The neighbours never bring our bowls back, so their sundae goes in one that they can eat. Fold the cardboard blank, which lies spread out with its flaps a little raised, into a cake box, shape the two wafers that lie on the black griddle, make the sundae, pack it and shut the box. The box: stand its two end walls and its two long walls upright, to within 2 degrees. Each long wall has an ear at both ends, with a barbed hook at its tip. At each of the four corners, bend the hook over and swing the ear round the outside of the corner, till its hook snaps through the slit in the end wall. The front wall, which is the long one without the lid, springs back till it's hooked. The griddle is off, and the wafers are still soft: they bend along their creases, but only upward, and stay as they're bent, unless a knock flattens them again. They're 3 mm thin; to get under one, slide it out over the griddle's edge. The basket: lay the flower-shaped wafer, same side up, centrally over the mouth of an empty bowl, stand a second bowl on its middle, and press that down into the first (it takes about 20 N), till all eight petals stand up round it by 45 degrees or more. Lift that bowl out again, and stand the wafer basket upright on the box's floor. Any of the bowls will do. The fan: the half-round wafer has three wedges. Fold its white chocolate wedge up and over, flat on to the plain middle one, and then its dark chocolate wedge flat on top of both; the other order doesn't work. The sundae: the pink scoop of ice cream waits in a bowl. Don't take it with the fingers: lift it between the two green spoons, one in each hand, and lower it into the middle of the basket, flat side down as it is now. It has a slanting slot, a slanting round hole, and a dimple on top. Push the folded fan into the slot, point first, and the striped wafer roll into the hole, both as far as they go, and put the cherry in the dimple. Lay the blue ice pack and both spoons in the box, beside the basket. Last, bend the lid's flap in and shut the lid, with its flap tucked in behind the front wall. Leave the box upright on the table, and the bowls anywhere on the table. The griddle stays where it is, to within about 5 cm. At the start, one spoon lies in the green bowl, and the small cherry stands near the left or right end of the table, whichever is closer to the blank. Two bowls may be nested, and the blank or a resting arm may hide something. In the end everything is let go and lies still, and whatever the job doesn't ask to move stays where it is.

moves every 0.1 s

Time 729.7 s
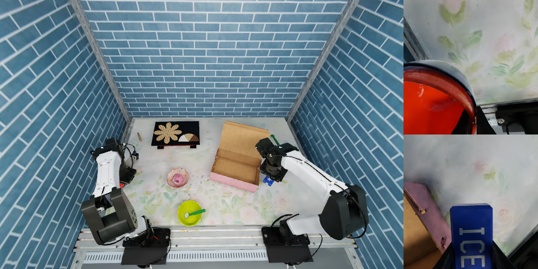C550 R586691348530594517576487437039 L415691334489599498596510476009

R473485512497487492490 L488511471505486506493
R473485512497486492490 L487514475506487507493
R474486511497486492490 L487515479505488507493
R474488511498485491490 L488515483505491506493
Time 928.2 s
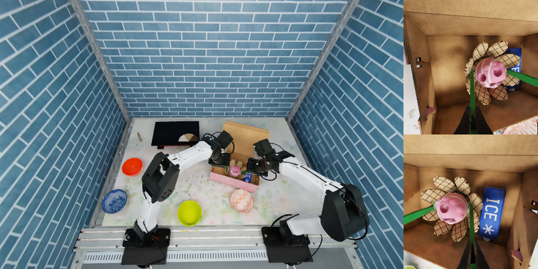C550 R560698357475592532594531485005 L533697364536592516590470469005

R502484502503500502496 L499488504
R503481501503500502496 L498485502
R505478498503500503496 L496481501
R505477497503500503496 L495478500
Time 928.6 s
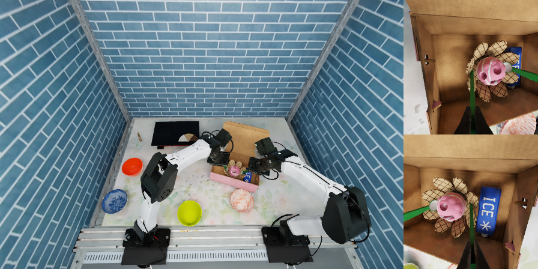C550 R562694356477592532594529485005 L531695364535592515590471469005

R506474495503499503496 L494473500502501498496
R505471493503499503496 L494471499502501498496
R505464493503499504496 L495465499502501498496
R503459494503499504496 L496460499502501497496
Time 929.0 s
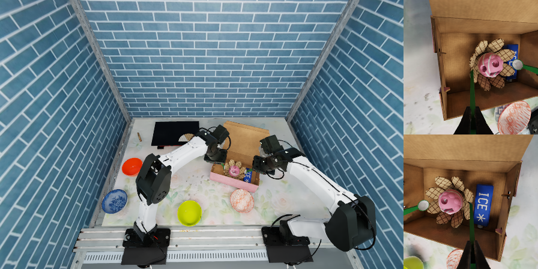C550 R565687354478592533594529484005 L527687363535593515591471469005

R502453495502498504496 L503468502509500500496
R500453494501498504496 L508479503514499503496
R499466494501498504496 L510491503513499504496
R506480491500498504496 L514495507516498504496
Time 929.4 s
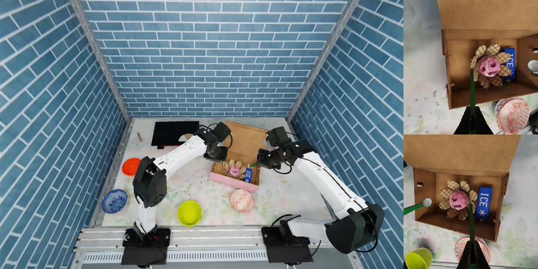C550 R566674354477591535594529485005 L526681364532592523592477467005

R513490488499498504496 L514495512518496504496
R510491492501499505496 L512494514516496502496
R507491493502497505496 L513494516517496501496
R503493493501496506496 L513495516517496500496
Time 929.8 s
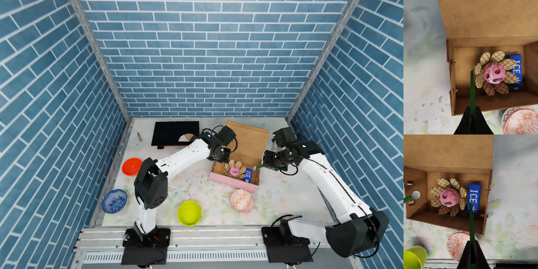C550 R573673351481592533595526483005 L527681365524590535593488466005

R504496494500497506496 L514497515516497500496
R502497495501497506496 L515496514515497499496
R497496497502496506496 L514494512512498497496
R494496498502496506496 L513495513512497498496
